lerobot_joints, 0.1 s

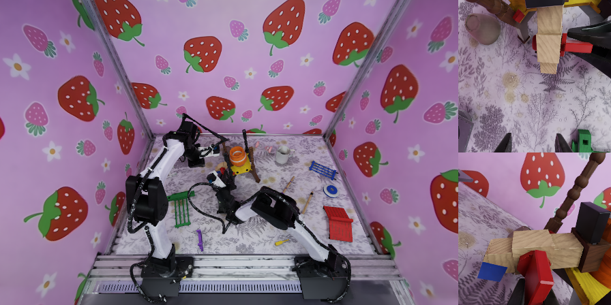R joints 60 139 72 66 59 -35, 394 82 94, 100 1 0, 1 -81 59, 14. L joints -11 106 98 -62 12 68, 411 187 173, 27 -28 -92, -96 -18 -22, 38. Camera -124 55 882, 64 0 -77, 0 -100 -1
{"right_j1.pos": 59.6, "right_j2.pos": 139.1, "right_j3.pos": 72.5, "right_j4.pos": 66.0, "right_j5.pos": 58.6, "right_j6.pos": -35.4, "right_grip.pos": 15, "left_j1.pos": -10.8, "left_j2.pos": 106.4, "left_j3.pos": 97.5, "left_j4.pos": -61.7, "left_j5.pos": 12.2, "left_j6.pos": 68.1, "left_grip.pos": 40}

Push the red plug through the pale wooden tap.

{"right_j1.pos": 59.6, "right_j2.pos": 138.7, "right_j3.pos": 72.7, "right_j4.pos": 66.7, "right_j5.pos": 59.1, "right_j6.pos": -34.2, "right_grip.pos": 12, "left_j1.pos": -10.8, "left_j2.pos": 106.4, "left_j3.pos": 97.5, "left_j4.pos": -61.7, "left_j5.pos": 12.2, "left_j6.pos": 68.1, "left_grip.pos": 40}
